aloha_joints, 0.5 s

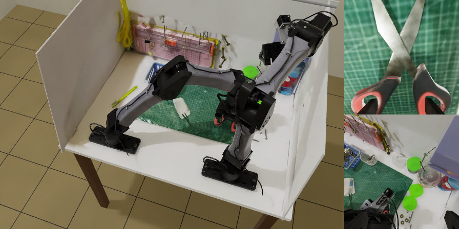R joints -23 87 107 -84 -34 -45, 328 -266 324, 54 38 -75, 52 -85 -6, 92. L joints -61 136 114 -68 1 -56, 221 -172 17, -1 1 -100, -10 -100 -1, 58. Camera -547 -192 1083, 56 19 -81, 32 -95 0
[-1.068, 2.380, 1.994, -1.184, 0.009, -0.979, 0.63, -0.404, 1.524, 1.861, -1.459, -0.585, -0.789, 1.00]

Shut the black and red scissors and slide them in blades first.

[-1.070, 2.373, 1.959, -1.143, 0.008, -0.981, 0.43, -0.404, 1.525, 1.861, -1.459, -0.585, -0.789, 1.00]
